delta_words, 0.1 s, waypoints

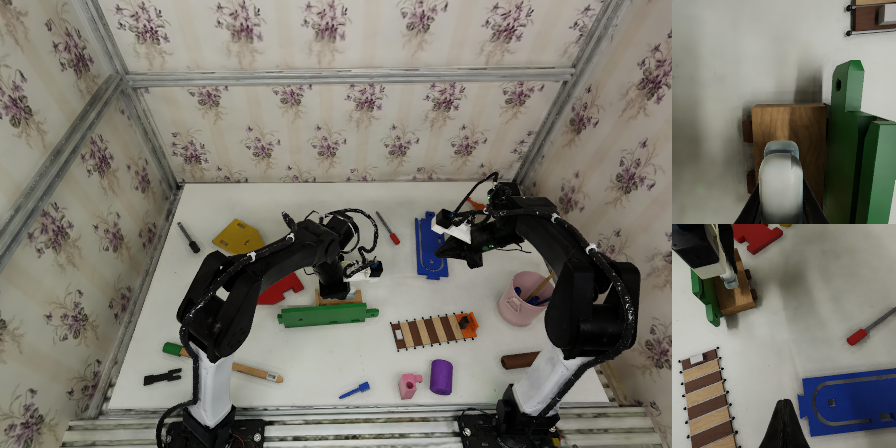R 253 723 513, -70 70 14, 20 1 98, 0. L 14 808 455, 26 96 3, 10 0 -100, 22. Camera 875, 0 77 64, 100 0 0

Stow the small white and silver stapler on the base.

R right 1 down 1 tipaway 0 open 1 L down 10 away 3 ccw 1 close 12
